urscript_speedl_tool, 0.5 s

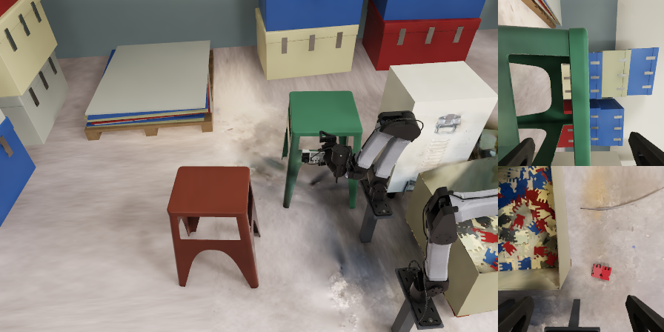R 784 875 585, 46 89 4, 5 2 -100, 92. L 259 1015 1225, -25 1 97, 0 -100 1, 92. Camera 1469, -3 68 73, 100 4 0

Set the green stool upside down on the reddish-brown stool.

speedl(in_tool([0.000, 0.000, 0.000, 0.00, 0.00, 0.00]), a=5) # right
rq_move(0) # right
speedl(in_tool([0.003, -0.024, 0.027, 0.04, -0.01, -0.10]), a=5) # left
rq_move(0) # left
